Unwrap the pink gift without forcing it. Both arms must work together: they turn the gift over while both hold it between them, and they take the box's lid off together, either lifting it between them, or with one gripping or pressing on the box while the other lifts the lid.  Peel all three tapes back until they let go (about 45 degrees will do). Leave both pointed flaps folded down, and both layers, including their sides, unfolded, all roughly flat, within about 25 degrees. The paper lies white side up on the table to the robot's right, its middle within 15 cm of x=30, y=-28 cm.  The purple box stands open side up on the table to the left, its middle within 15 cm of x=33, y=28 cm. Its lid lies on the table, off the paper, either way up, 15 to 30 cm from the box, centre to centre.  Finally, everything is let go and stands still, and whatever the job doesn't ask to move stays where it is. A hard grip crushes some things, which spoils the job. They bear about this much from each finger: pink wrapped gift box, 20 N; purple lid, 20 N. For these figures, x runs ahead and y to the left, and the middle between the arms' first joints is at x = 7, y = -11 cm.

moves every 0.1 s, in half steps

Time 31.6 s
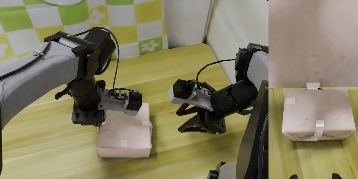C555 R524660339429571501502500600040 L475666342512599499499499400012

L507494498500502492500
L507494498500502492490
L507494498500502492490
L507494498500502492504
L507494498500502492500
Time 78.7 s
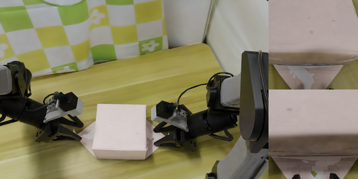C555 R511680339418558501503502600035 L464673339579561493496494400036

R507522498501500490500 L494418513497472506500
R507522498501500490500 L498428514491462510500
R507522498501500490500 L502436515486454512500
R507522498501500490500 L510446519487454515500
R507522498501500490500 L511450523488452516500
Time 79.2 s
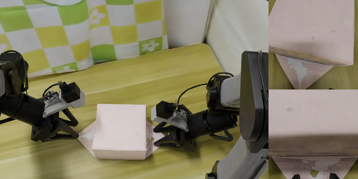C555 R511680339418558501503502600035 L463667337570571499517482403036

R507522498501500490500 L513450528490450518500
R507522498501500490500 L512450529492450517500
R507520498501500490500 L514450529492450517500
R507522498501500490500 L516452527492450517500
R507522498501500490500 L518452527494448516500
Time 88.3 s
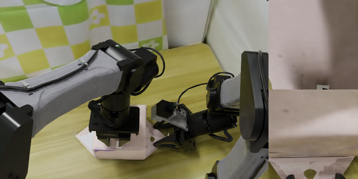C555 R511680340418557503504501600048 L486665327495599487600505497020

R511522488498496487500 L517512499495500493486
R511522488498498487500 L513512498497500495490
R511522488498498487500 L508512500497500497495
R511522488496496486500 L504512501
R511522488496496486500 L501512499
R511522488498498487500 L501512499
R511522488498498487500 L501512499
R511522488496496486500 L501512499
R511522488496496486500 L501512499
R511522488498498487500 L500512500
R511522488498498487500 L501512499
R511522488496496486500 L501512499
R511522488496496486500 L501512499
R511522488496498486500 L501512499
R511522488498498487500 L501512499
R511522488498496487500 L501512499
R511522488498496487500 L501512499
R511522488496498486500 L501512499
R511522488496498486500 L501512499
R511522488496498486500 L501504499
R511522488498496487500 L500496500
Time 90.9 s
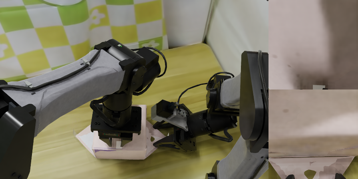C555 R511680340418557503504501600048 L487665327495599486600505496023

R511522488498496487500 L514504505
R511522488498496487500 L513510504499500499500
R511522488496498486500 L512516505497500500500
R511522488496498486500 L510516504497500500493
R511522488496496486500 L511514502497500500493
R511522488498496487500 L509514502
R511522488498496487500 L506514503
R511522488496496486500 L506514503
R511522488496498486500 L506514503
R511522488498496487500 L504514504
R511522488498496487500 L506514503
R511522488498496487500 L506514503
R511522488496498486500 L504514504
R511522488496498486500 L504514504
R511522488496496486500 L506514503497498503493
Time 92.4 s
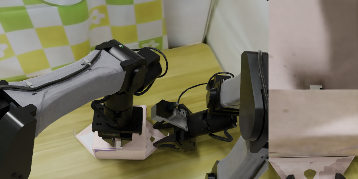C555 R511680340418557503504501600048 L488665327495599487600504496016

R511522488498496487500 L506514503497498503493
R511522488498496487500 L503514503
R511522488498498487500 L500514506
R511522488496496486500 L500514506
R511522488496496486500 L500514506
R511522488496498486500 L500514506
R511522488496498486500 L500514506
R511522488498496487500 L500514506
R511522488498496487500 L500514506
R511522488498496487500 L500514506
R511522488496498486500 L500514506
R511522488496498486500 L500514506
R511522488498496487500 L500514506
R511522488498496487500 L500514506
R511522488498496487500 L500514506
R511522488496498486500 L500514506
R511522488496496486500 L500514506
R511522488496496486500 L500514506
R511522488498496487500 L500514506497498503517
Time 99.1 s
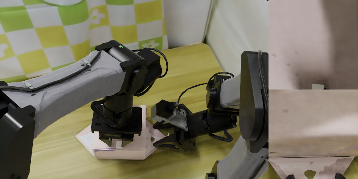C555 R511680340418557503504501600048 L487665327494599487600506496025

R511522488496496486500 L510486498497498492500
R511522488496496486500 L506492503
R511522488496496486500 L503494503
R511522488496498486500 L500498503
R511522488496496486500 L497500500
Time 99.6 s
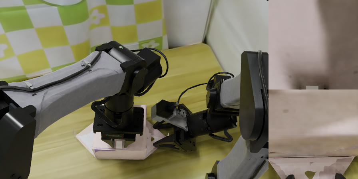C555 R511680340418556503504501600048 L489666327497599487600502496025

R511522488496496486500 L497500500
R511522488498496487500 L497506500
R511522488496498486500 L496512499497498500500
R511522488496496486500 L496512499
R511522488496496486500 L494512497497498503492
R511522488498496487500 L494512497496498502492
R511522488496496486500 L493512499497498503495
R511522488496496486500 L490512499
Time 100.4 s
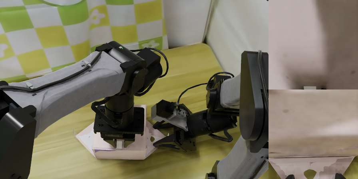C555 R511680340418557503504501600048 L489666327498599487600501496019

R511522488496496486500 L490512499
R511522488496496486500 L490512499
R511522488496496486500 L489512498496498504493
R511522488496496486500 L489512498496498504493
R511522488496496486500 L490512499496498504494
R511522488496498486500 L491512498
R511522488496496486500 L494512497
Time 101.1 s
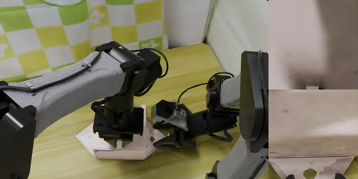C555 R511680340418557503504501600048 L489666327497599487600502496014

R511522488496496486500 L494512497
R511522488498496487500 L494512497
R511522488496498486500 L494512497496498502495
R511522488496496486500 L494512497496498502495
R511522488496496486500 L496512499
R511522488498496487500 L496512499496498502506
R511522488496498486500 L496512499
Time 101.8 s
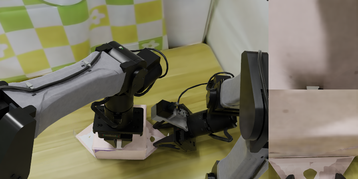C555 R511680340418557503504501600048 L489666327497599487600503496013

R511522488496498486500 L496512499
R511522488496496486500 L496512499
R511522488498496487500 L496512499
R511522488498496487500 L496512499
R511522488496496486500 L496512499
R511522488496498486500 L496512499
R511522488496498486500 L496512499
R511522488496496486500 L496512499
R511522488498496487500 L496512499
R511522488498496487500 L496512499
R511522488496496486500 L496512499
R511522488496496486500 L496512499
R511522488496498486500 L496512499
R511522488496496486500 L499508499499498499500
R511522488496496486500 L500504500501498496500
R511522488498496487500 L500502500505498497500
R511522488496498486500 L500500500511498497500
R511522488496498486500 L501500501515498498500
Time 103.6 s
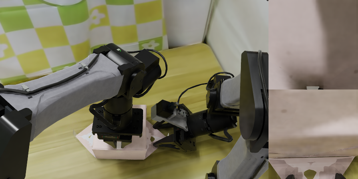C555 R510680340418556503504501600048 L489666327498599489600501496013

R511522488496496486500 L500498503521498497500
R511522488498496487500 L502498504528498498500
R511522488498496487500 L500496506531498498500
R511522488496496486500 L500496506535498499500
R511522488496496486500 L502496507538498499500
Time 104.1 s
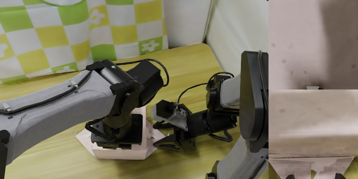C555 R510680340418556503504501600048 L489666326499600507600501496013

R511522488496498486500 L500496506528498498500
R511522488496496486500 L502496507517498499500
R511522488496496486500 L502498507508498500500
R511522488498496487500 L500498506
R511522488496498486500 L502498504
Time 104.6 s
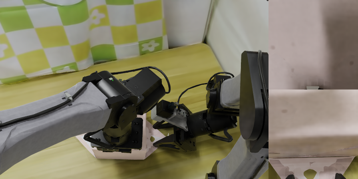C555 R510680340418556503504501600048 L489665327499599516600502496013

R511522488496496486500
R511522488496496486500
R511522488498496487500
R511522488496496486500
R511522488496496486500
R511522488496496486500
R511522488496498486500
R511522488496496486500
R511522488496496486500 L501498499510498498500
R511522488498496487500 L501496499517498496500
R511522488496498486500 L501496499528498496500
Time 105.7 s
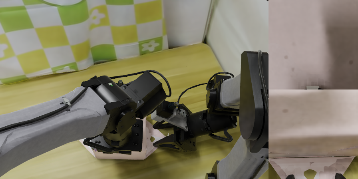C555 R510680340418556503504501600048 L489665326499598521600502496013

R511522488496498486500 L500494500534498498500
R511522488496496486500 L500494503540498498500
R511522488498496487500 L500494506544498496500
R511522488498496487500 L500494506547498496500
R511522488496498486500 L500492503549498496500
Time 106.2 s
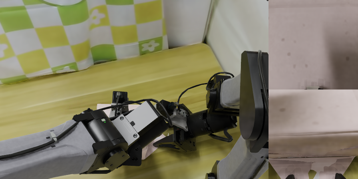C555 R510680340418556503504501600048 L489665326500588547600502496013

R511522488496496486500 L500492503552498496500
R511522488496496486500 L500492503552498496500
R511522488498496487500 L500490503549498496500
R511522488496498486500 L500490503544498496500
R511522488496496486500 L500490500535498497500
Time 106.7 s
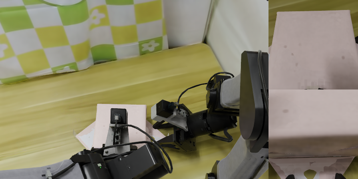C555 R510680340418556503504501600048 L489665325501568573600503497013

R511522488496496486500 L499490501528500496500
R511522488498496487500 L500490503517500496500
R511522488496496486500 L500490503508500497500
R511522488496496486500 L500492503
R511522488496496486500 L501492501
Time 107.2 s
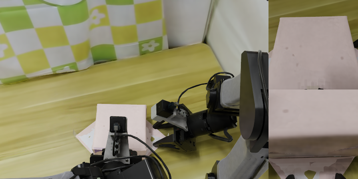C555 R510680340417556503504501600048 L489665325501561579600502497013

R511522488496498486500 L501492501
R511522488496498486500 L501492501
R511522488496496486500 L501492501
R511522488498496487500 L501492501
R511522488498496487500 L501492501
R511522488496496486500 L501492501
R511522488496496486500 L501494501
R511522488496496486500 L501494501
R511522488496496486500 L501494501
R511522488496498486500 L501494501
R511522488496496486500 L503494503
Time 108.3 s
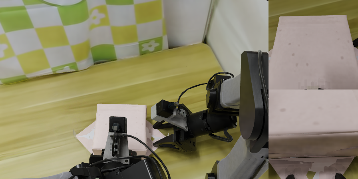C555 R510680340417556503504501600048 L489665325502561579600502496013

R511522488496496486500 L503494503
R511522488498496487500 L503494503
R511522488496496486500 L503494503515500498500
R511522488496496486500 L501494501527500497500
R511522488496496486500 L500492503538498496500
R511522488496496486500 L501490501542498498500
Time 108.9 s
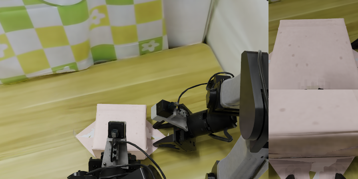C555 R510680340417556503504501600048 L489665324504554584600501495013

R511522488496496486500 L500490503534496498500
R511522488496498486500 L502490507525494499500
R511522488496498486500 L500490508517494499500
R511522488496496486500 L500492508514494499500
R511522488498496487500 L500492506513494498500
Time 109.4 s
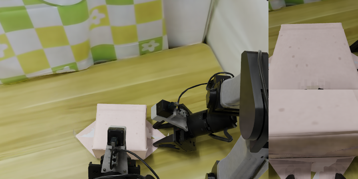C555 R510680340417556503504501600048 L489665324505547588600501494013

R511522488496496486500 L500492506511494499500
R511522488496496486500 L500492506510494498500
R511522488496496486500 L499492504507494498500
R511522488496496486500 L499494504505496497500
R511522488496496486500 L497494503504496498500
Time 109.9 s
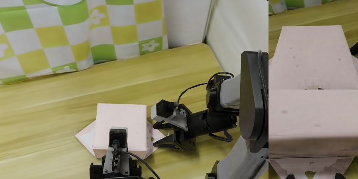C555 R510680340417556503504501600048 L489665324503544590600503495013

R511522488496496486500 L497494503
R511522488496496486500 L497494503
R511522488496496486500 L497494503
R511522488496496486500 L497494503
R511522488496496486500 L499494501
R511522488496496486500 L499494501
R511522488496496486500 L499494501
R511522488496498486500 L499494501
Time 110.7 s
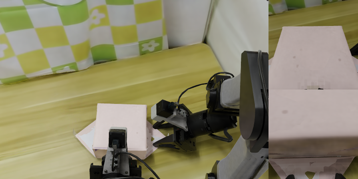C555 R510680340417556503504501600048 L489665324503544590600502496013

R511522488496496486500 L499496501
R511522488496496486500 L499498501
R511522488496496486500 L499498501503500500514
R511522488496496486500 L499498501503500500511
R511522488496496486500 L500502500499502501507
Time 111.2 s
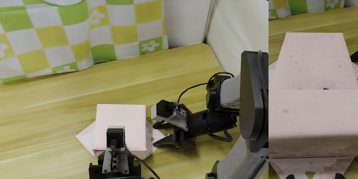C555 R510680340417556503504501600048 L488663325501540592600500499024

R511522488496496486500 L503512494492506503500
R511522488496496486500 L504518493490508505500
R511522488496496486500 L504518493490508505500
R511522488496496486500 L504518487490508505500
R511522488496496486500 L503518481493506505500
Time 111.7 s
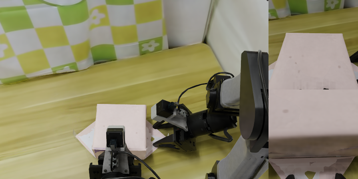C555 R510680340417556503504501600048 L489662325501540592600499499024

R511522488496496486500 L500514479496506504500
R511522488496496486500 L496516478497504506500
R511522488496496486500 L490518478500502506500
R511522488496496486500 L485518481500500508500
R511522488496496486500 L481518485502498510500
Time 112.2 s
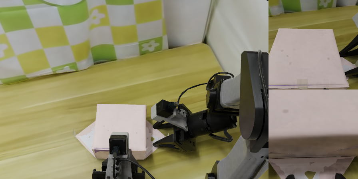C555 R510680340417556503504501600048 L492663322506540592600496495024

R511522488496496486500 L477518493501496511500
R511522488496496486500 L476518494501496514500
R511522488496496486500 L477518496499498516500
R511522488496496486500 L477518496499498516500
R511522488496498486500 L480516495499498513500
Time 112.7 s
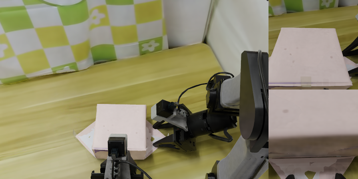C555 R510680340417556503504501600048 L491663321505539592600497496024

R511522488496496486500 L486512498499500510500
R511522488496496486500 L493506499
R511522488496496486500
R511522488496496486500
R511522488496496486500
R511522488496496486500
R511522488496496486500
R511522488496496486500 L499506501492500500500
R511522488496498486500 L497514503484500499500
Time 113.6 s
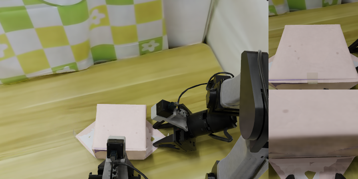C555 R510680340417556503504501600048 L488665321503540592600501496024

R511522488496496486500 L499520507479500500500
R511522488496496486500 L505522510476500497500
R511522488496496486500 L509516514480500495500
R511522488496496486500 L516508515485502492500
R511522488496496486500 L519504515490504493500
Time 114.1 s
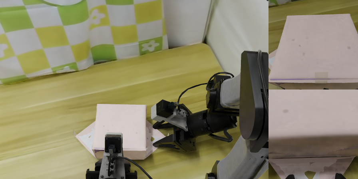C555 R510680340417556503504501600048 L486669322500548588600504498024

R511522488496496486500 L519500515493504493500
R511522488496496486500 L521496513495504493500
R511522488496496486500 L523490510497502492500
R511522488496496486500 L525486509497502489500
R511522488496496486500 L525484509497502489500
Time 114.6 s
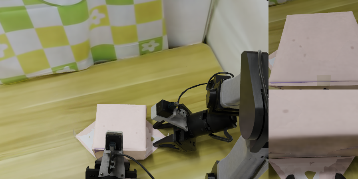C555 R510680340417556503504501600048 L486669323500549587600506497024

R511522488496496486500 L523480510497502489500
R511522488496496486500 L522478512497502489500
R511522488496496486500 L521476513498502490500
R511522488496496486500 L521474513498502490500
R511522488496496486500 L521474513499500489500
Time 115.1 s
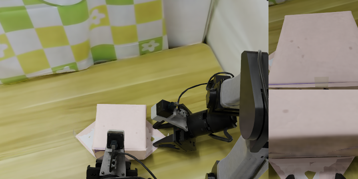C555 R510680340417556503504501600048 L486669323500550586600507496024

R511522488496496486500 L521472513499500486500
R511522488496496486500 L519474512499500486500
R511522488496496486500 L519474512499500486500
R511522488496498486500 L519472512501500487500
R511522488496496486500 L519472512501500487500
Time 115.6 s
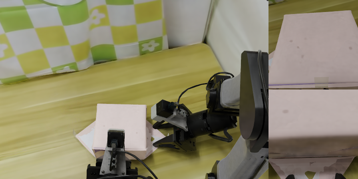C555 R510680340417556503504501600048 L487669324501552586600506495024

R511522488496496486500 L519474512502500486500
R511522488496496486500 L513480509504498490500
R511522488496496486500 L507486507504498493500
R511522488496496486500 L506490505504498496500
R511522488496496486500 L503492505504498496500
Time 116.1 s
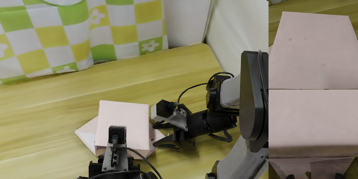C555 R510680340417556503504501600048 L488667324503552585600503495024

R511522488496496486500 L503492505
R512524487496496486500 L503492505
R512522487496496486500 L504494504
R512522487496496486500 L503494503
R512522487496496486500 L503494503
R512524487496496486500 L502494504
R512524487496496486500 L500496503
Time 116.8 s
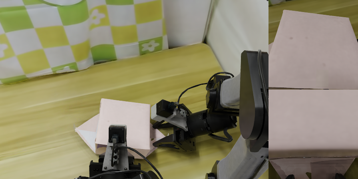C555 R510680340417556503504501600048 L489666325503551586600501495024

R512524487496496486500
R512524487498496485500
R512524487498496485500
R512524487498496485500
R512524487498496485500
R512524487498496485500
R512524487498496485500
R512524487498496485500 L497506500
